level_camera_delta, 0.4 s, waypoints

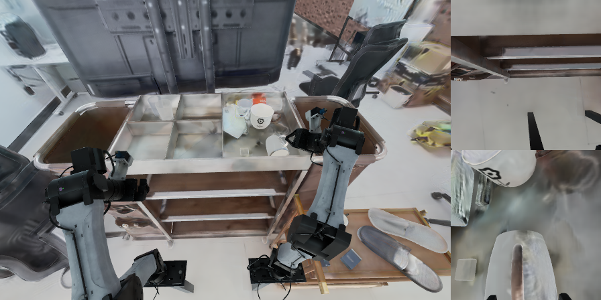R 245 481 472, -37 61 70, 88 47 5, 42. L -319 533 296, 0 88 48, 100 0 0, 94. Camera 958, -1 75 66, 100 2 0

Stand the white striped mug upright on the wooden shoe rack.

R487512529508502499498 L500500500500500500501
